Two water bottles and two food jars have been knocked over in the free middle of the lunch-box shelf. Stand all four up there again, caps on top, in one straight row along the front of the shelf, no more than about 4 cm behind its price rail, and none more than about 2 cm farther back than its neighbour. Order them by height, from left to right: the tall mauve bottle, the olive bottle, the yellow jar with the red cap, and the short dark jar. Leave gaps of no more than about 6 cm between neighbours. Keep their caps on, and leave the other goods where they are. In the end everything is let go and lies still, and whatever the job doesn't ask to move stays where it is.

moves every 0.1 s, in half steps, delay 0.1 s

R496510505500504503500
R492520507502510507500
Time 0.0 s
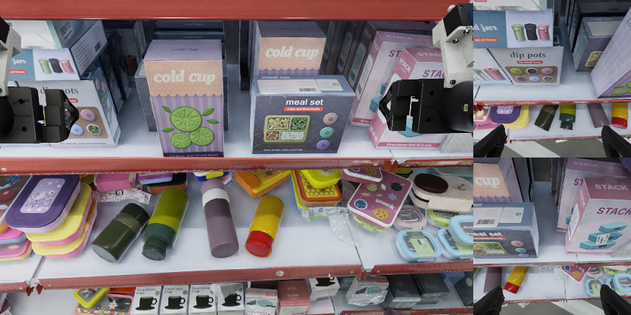C543 R566559344499553585600498502093 L429562338497555583600501502093

R483548512500512510500
R475564513499514514500
R482546514502514511500
R485546516500514510500
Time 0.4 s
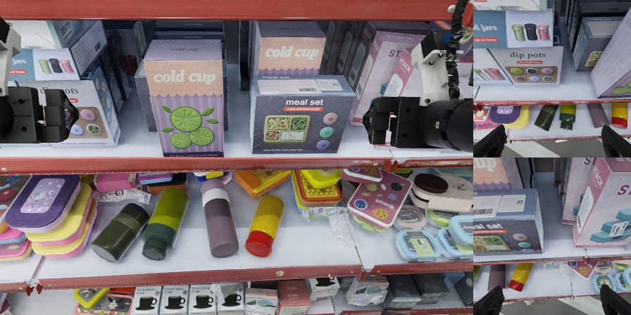C543 R562569345499557582600502500093 L429562338497555583600501502093

R484546518502514511500
R477560517499512512500
R475568516496512512500
R475566519494512511500
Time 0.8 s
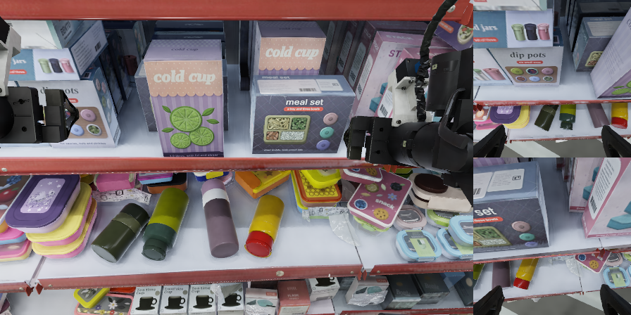C543 R558579347499560580600507497093 L429562338497555583600501502093

R474568521493512512500
R481552518496512509500
R479552514497512510500
R476554512500512510500
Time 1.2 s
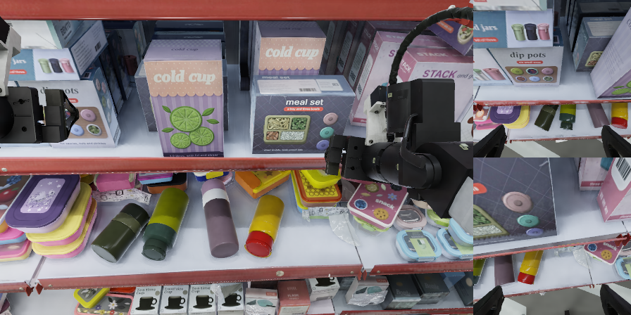C543 R553592349498566576599511493093 L429562338497555583600501502093

R470564510497512510500
R467572507494512511500
R466568509496512512500
R470560510499512512500
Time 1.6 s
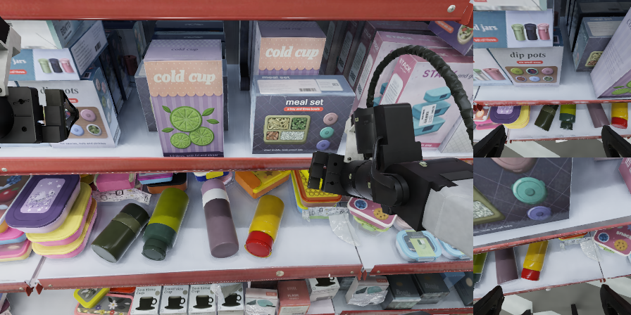C543 R547604349497570572599514490093 L429562338497555583600501502093

R470562507499514512500
R468562506499514512500
R471556505500512510500
R470558503500512510500
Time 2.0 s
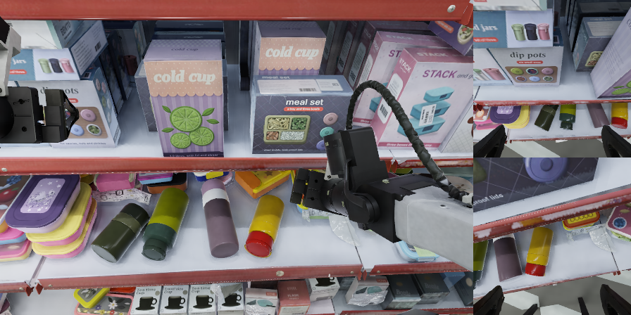C543 R541616348496573568597518487093 L429562338497555583600501502093

R468560503500514510500
R472550504500512510500
R473552502499512512500
R472554501499514512500
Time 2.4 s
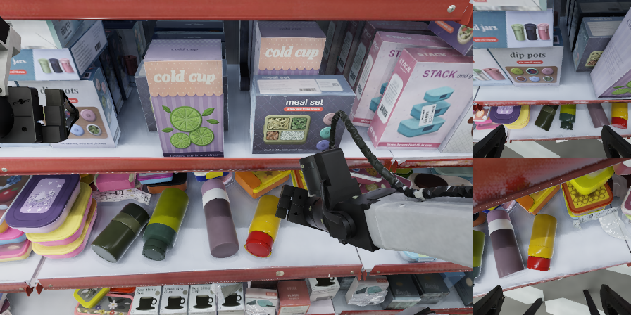C543 R536627347495576564596521483093 L429562338497555583600501502093

R474544501500510507500
R472552497497510508500
R474554498498512509500
R468564499496512509500
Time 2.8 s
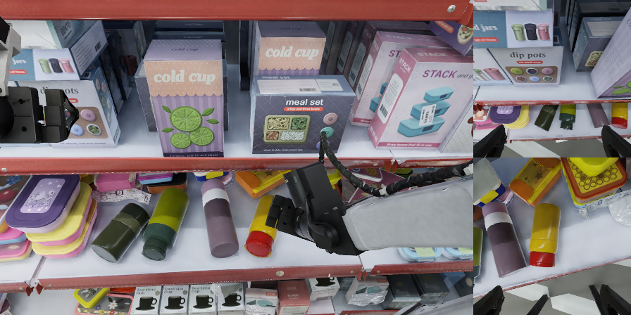C543 R531636346494579562595523479093 L429562338497555583600501502093

R466568499494512508500
R466558509497510510500
R463550519499510512500
R462542526499508512500
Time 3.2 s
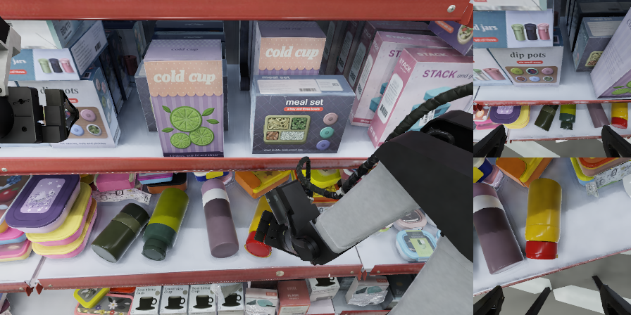C543 R527649343494583555594524475093 L429562338497555583600501502093

R459540531499506512500
R466536535500504510500
R476536535497504508500
R484528538498502506500
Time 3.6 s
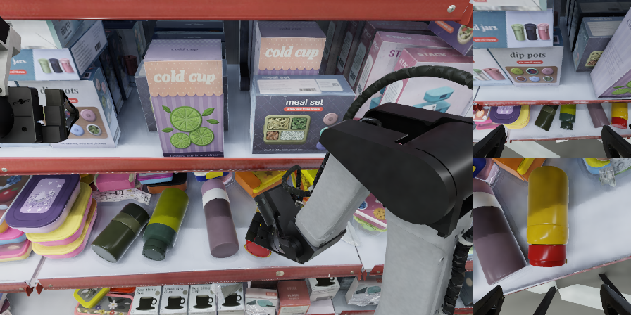C543 R522656348492584554592526472093 L429562338497555583600501502093

R488522539
R497516528
R501518518
R503520512500500497500
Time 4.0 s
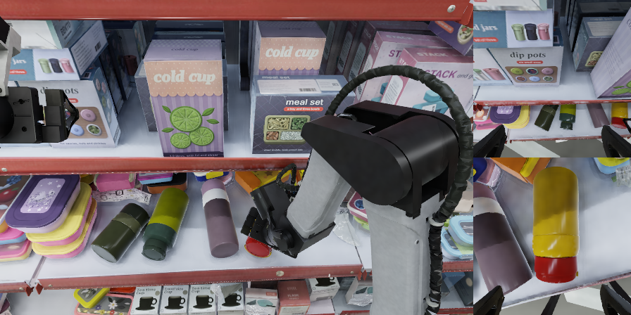C543 R520659353490584554591529471093 L429562338497555583600501502093

R503520512
R506520512
R507518513
R507516513500502497500
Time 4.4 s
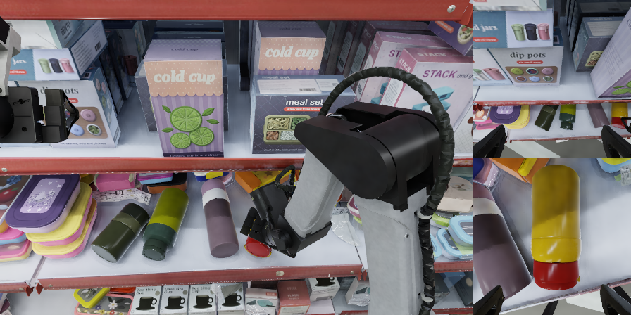C543 R520661354491584554591529471093 L429562338497555583600501502093

R506518509
R506516509
R508516506
R508514506498502496500
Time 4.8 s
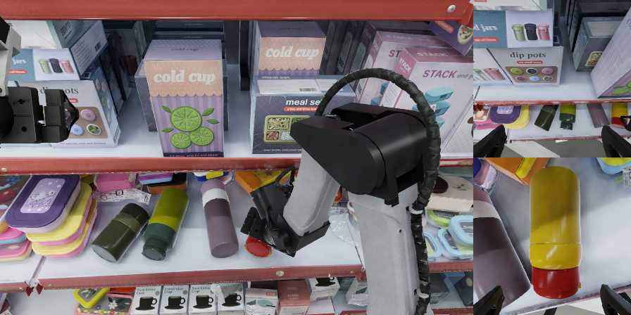C543 R520663356491583554591529470093 L429562338497555583600501502093

R506512502
R504510501
R506508499
R507510498
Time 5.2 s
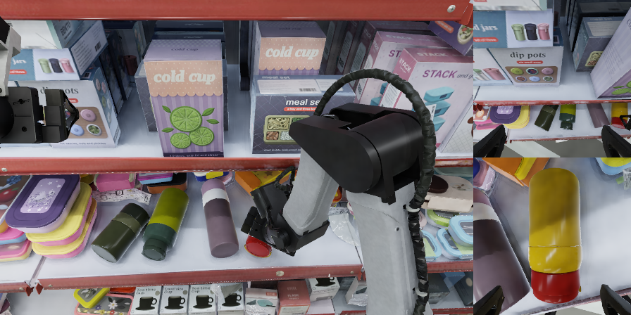C543 R520664357491583555591529470093 L429562338497555583600501502093

R507510498
R507508498
R506504499
R504502501
R506502499
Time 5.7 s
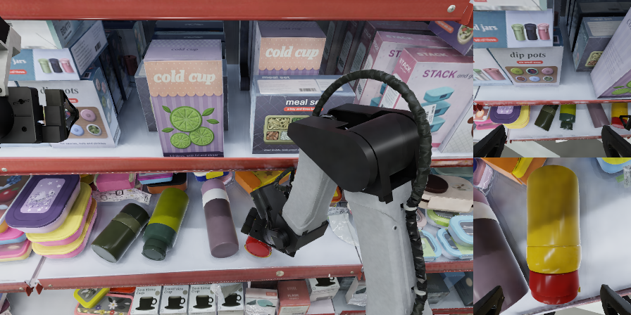C543 R520664357492584554591529469093 L429562338497555583600501502093

R505502496
R505502496
R502502497
hold
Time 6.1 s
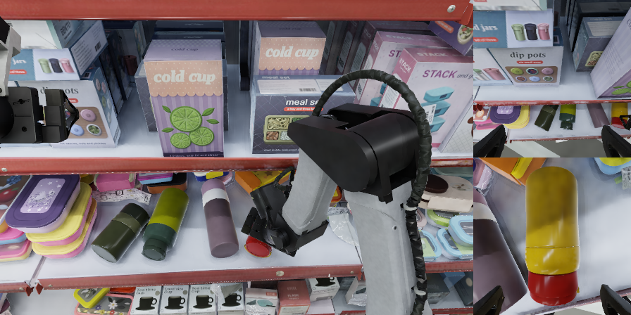C543 R521664357493584554591528469093 L429562338497555583600501502093

hold
hold
R498516509
R497532520
R494542528
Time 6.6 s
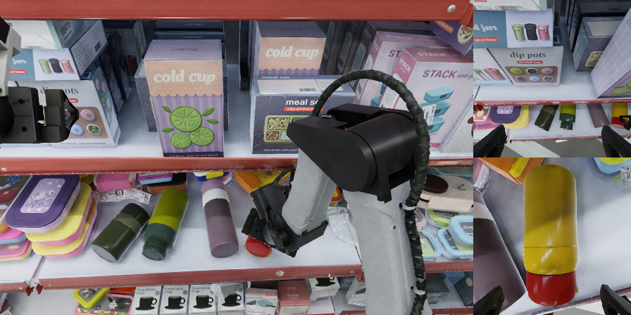C543 R521666357494585553591527469093 L429562338497555583600501502093

R490538533
R487530533506498505500
R486524535506498505500
R488514526505498506500
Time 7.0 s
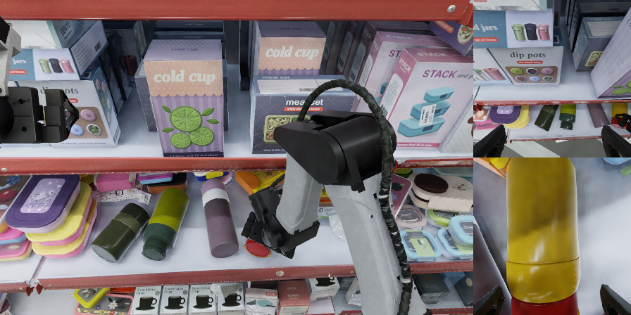C543 R522674360495585552591525468093 L429562338497555583600501502093

R487512523505498506500
R488512519504498505500
R489514514
R489512514
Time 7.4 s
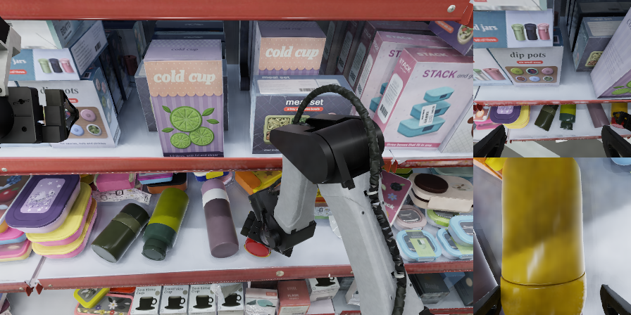C543 R521677363495585553591525468093 L429562338497555583600501502093

R490510513
R489508514504498505500
R490508513502498504500
R489508512502498504500
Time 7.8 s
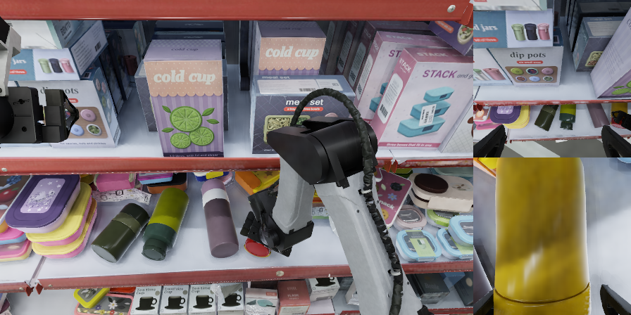C543 R521679364495585553591525468093 L429562338497555583600501502093

R489506512501498506500
R491506508
R494504505
R493502502
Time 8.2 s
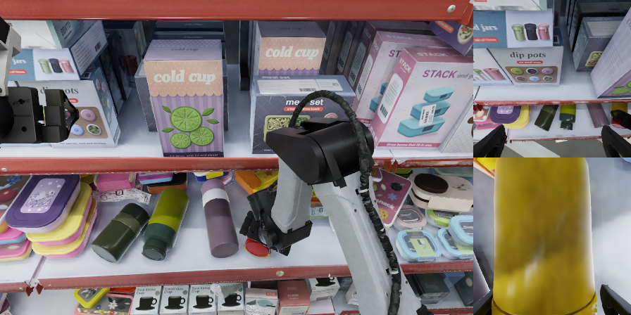C543 R521680365495585553591525468093 L429562338497555583600501502093

R492502501
R490500503
R490500503
R490500503
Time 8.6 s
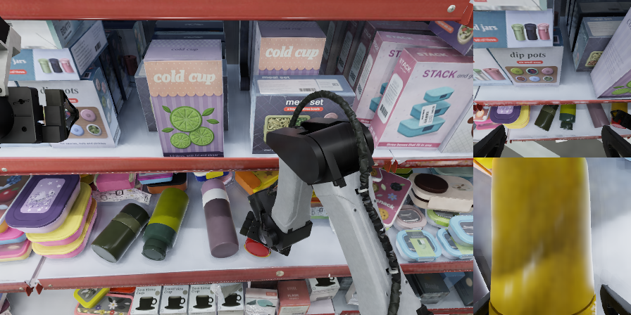C543 R521680365495585553591526468093 L429562338497555583600501502093

R493500502
R496500502
hold
hold
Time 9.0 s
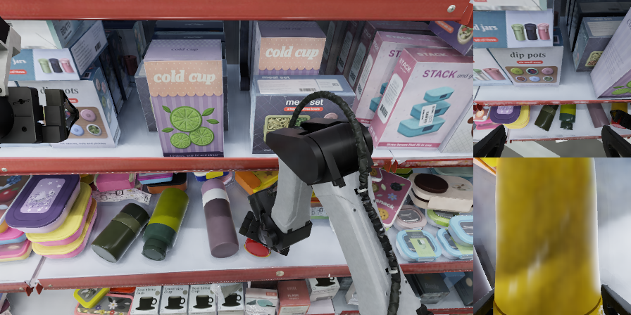C543 R520680366493585553591527469093 L429562338497555583600501502093

hold
hold
R500500500501500498467
R500500500501500498467
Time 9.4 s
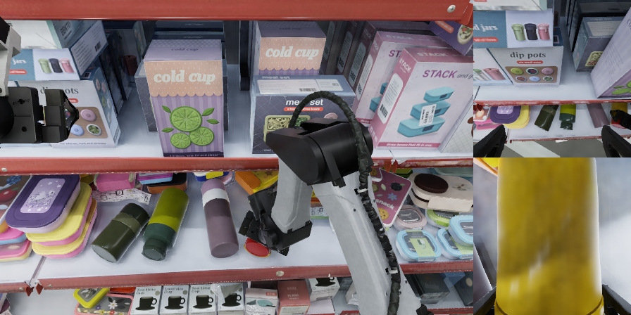C543 R520680366492584553591528469086 L429562338497555583600501502093

R501500498501500498481
R501500498501500498482
R503500500501500498482
R504464511508502499490
R506428522515506497490
R509412517521502486490
R509398524527500478490
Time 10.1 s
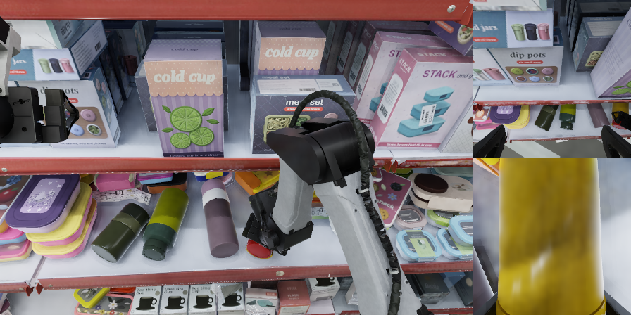C543 R521679364494585552591526468080 L429562338497555583600501502093

R505406524526492469490
R502424514521486463490
R508442499511480456490
R514450491504478452490
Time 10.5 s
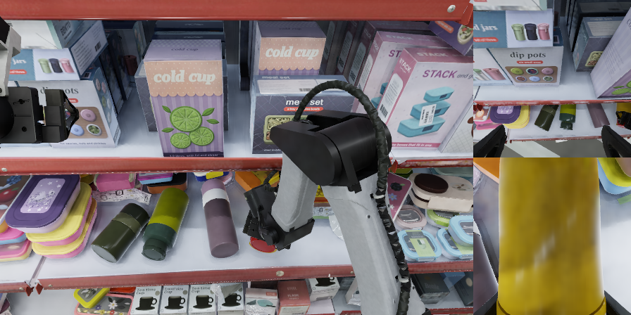C543 R522671364503582557596514475080 L429562338497555583600501502093

R514450495501476453490
R508446503500474454490
R507446508497472455490
R506446509497470455490
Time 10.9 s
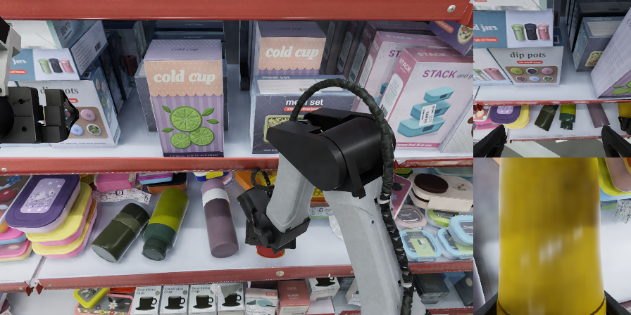C543 R524670359514584553599491489080 L429562338497555583600501502093

R508446509496470456490
R511446506494470455490
R512446504491468456490
R512444504491468456490
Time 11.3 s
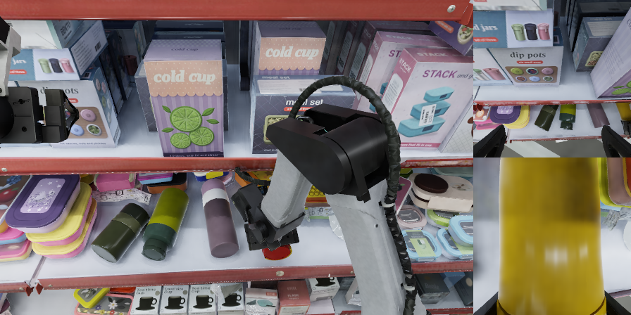C543 R526668357523585548595470508080 L429562338497555583600501502093

R513442503490468457490
R515440504490468457490
R515440504490466457490
R516440505490466457490
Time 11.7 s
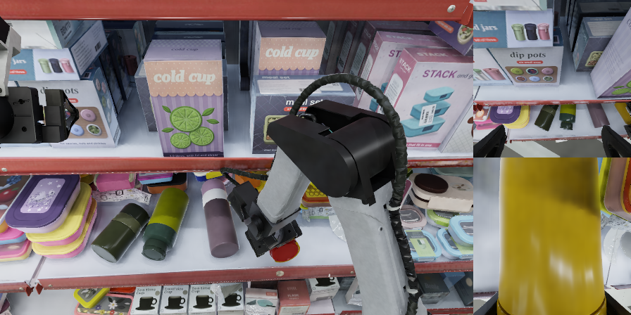C543 R528665354531584544584454528080 L429562338497555583600501502093

R516440505489466459490
R516440505487466457490
R515438507487466457490
R515436507487466457490
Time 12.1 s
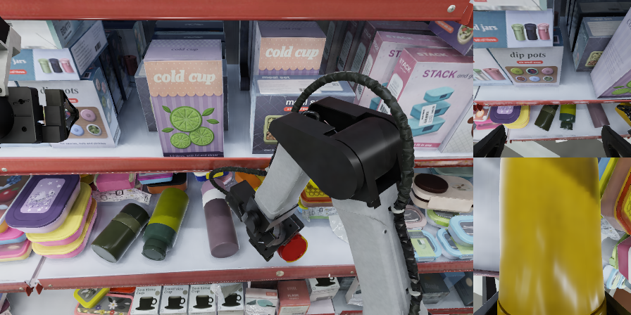C543 R531662352539583540568444548080 L429562338497555583600501502093

R515436507487464457490
R515436507486464456490
R515436507486466456490
R515436507484466458490
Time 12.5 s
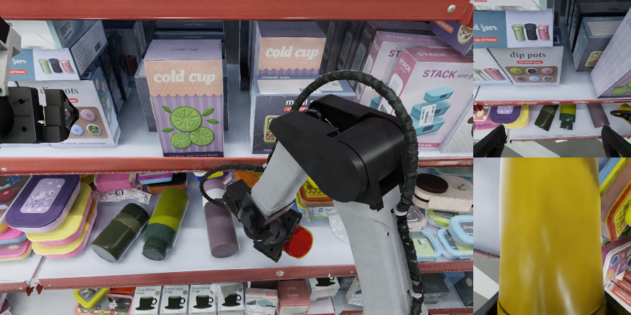C543 R533659351547579539547440565080 L429562338497555583600501502093

R518438506484468458490
R519440505483468457490
R520446503481468455490
R520450503481468455490
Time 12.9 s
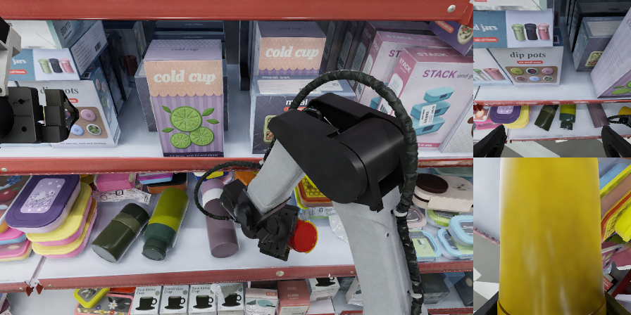C543 R535656351554575538526443578080 L429562338497555583600501502093

R523454500479468451490
R524460498478468450490
R523460500474468448490
R526462499473468447490
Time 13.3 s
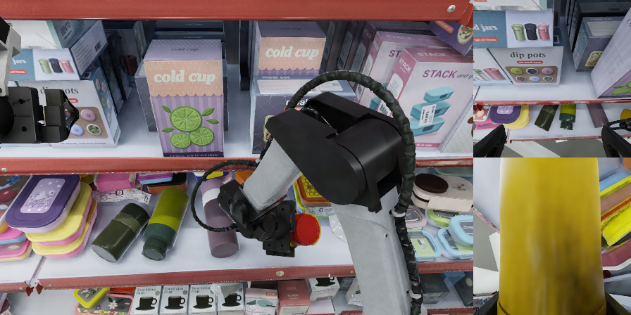C543 R536653351560570539504449586080 L429562338497555583600501502093

R525462504472468444490
R524460505472468444490
R522460511471468443490
R520458513469470441490
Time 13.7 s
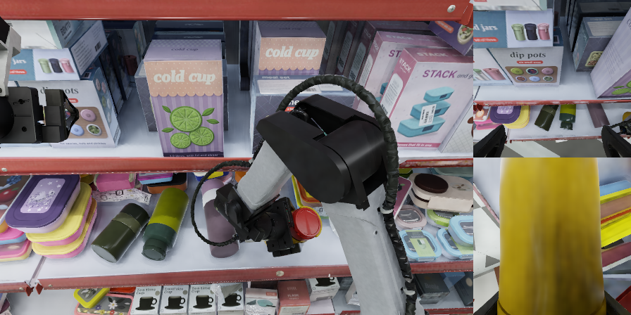C543 R538652352567563539482462591080 L429562338497555583600501502093

R521460521466470442490
R523462525465472443490
R524464528467474447490
R525464529468476450490
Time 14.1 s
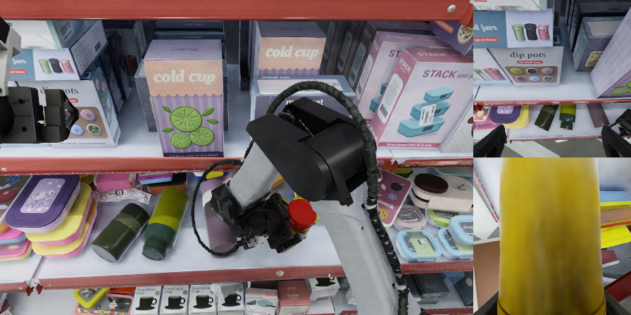C543 R538652356573555541464480591080 L429562338497555583600501502093

R525474529476482456490
R523484530482486464490
R518500519489490472490
R514508511494494478490
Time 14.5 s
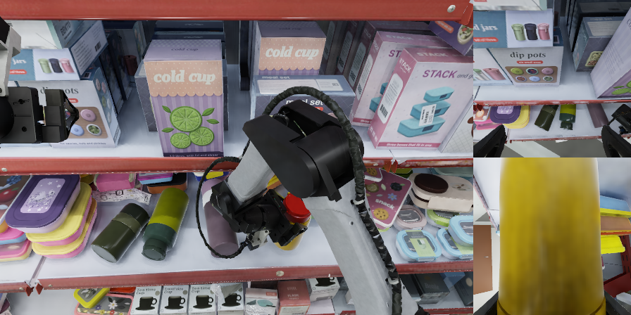C543 R539653361576551541456494589080 L429562338497555583600501502093

R514500505499496482490
R512496504502496484490
R511492506502498484490
R512492501500498487490
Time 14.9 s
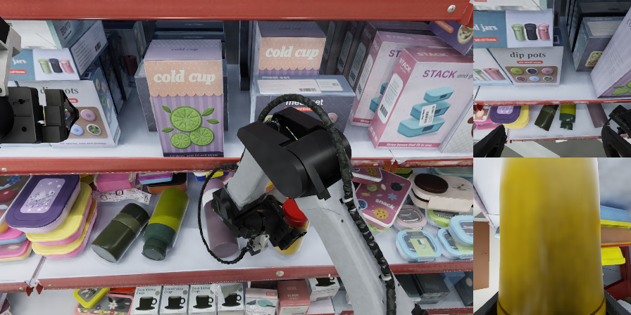C543 R539658361576550541454497589080 L429562338497555583600501502093

R512494497497498488490
R512492494496500489490
R512494491494500491490
R514498488492500491490
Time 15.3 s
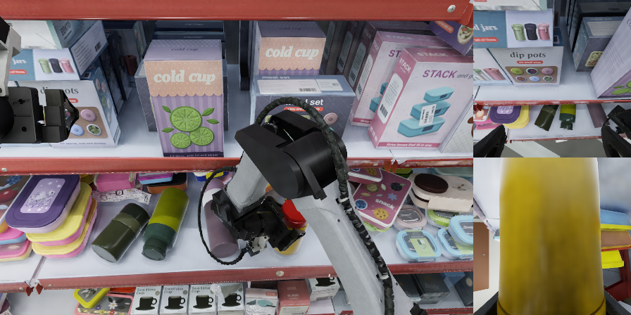C543 R539661362576550541454496589080 L429562338497555583600501502093

R513498487490500493490
R511494488492500494490
R513490490492500491490
R513490490492500491490
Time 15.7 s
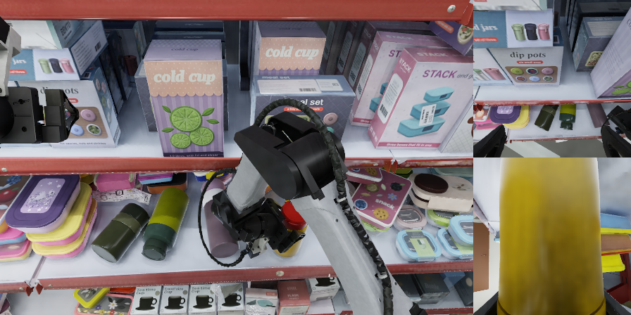C543 R539662361576551541454497589080 L429562338497555583600501502093

R513490490493502492490
R513490490493502492490
R513490490493502492490
R513490490493500492490
R512490491493500492490
R508490493496500495490
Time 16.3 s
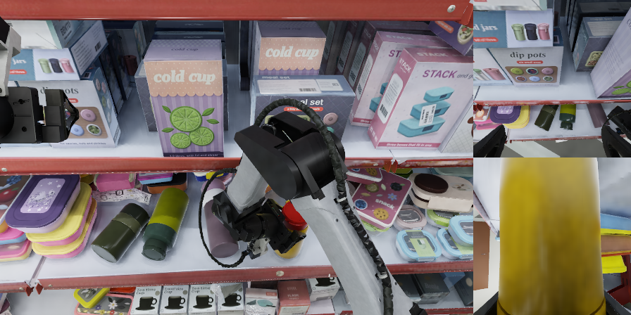C543 R539662360577551540455499589080 L429562338497555583600501502093

R505492496
R503492500
R502494501
R500494503
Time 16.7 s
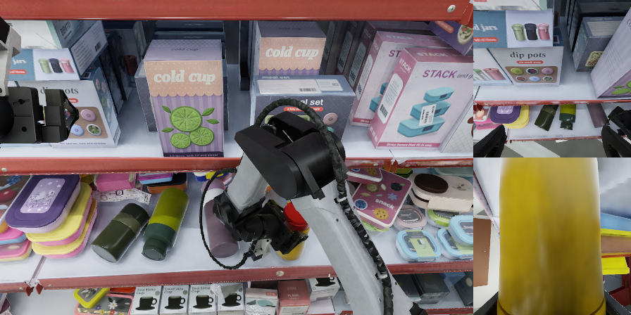C543 R540661360578550538455502589080 L429562338497555583600501502093

R500494503
R500494503
R500494503
R500494503
R499494504
R499494504
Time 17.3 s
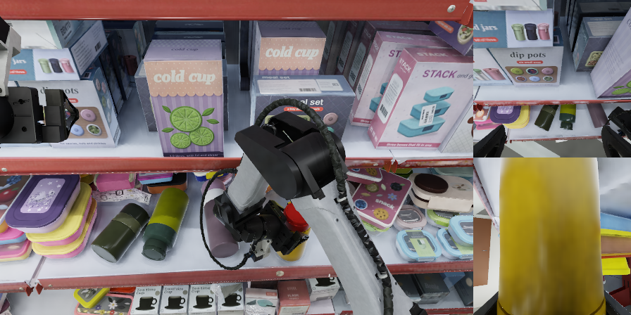C543 R540662359578550538455503589080 L429562338497555583600501502093

R496494505
R496494505
R496496505
R496496505
